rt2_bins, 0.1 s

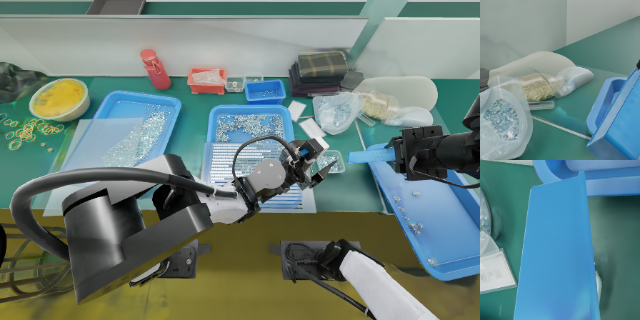R 242 -352 181, 41 -13 -90, -91 -11 -40, 29. L 254 -196 162, 52 -85 3, -85 -52 1, 68. Camera 52 2 559, 41 1 -91, 1 -100 0

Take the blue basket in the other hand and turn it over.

0 131 134 128 126 135 134 255 128 126 128 128 128 127 65
